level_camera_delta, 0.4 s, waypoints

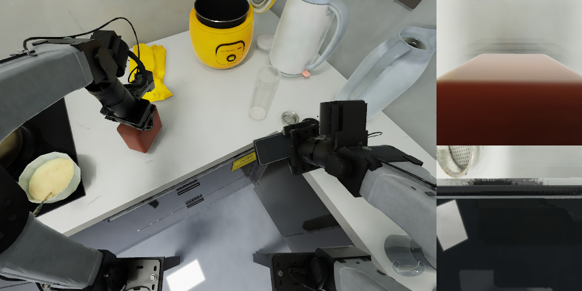R 191 474 248, -17 81 56, 24 59 -77, 73. L -211 462 308, 4 99 15, 95 1 -32, 60. Camera 549, 1 89 46, 100 -1 0

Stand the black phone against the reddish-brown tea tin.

R440478510521495503487 L501479499508526495486
